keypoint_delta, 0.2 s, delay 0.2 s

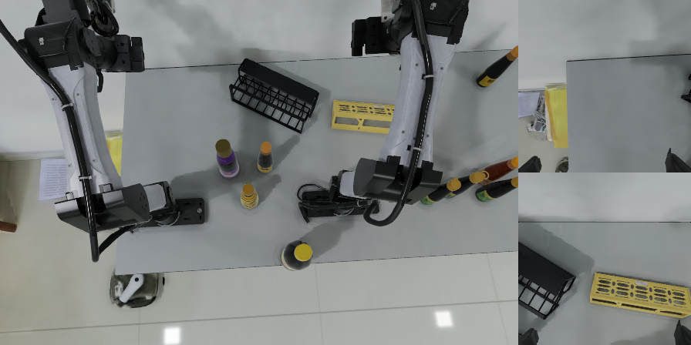R 242 625 463, -2 88 48, 100 -1 6, 92. L -290 630 436, -1 85 53, 100 1 0, 84. Camera 939, 0 96 28, 100 0 0

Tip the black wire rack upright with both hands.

L557590481500480507573482539
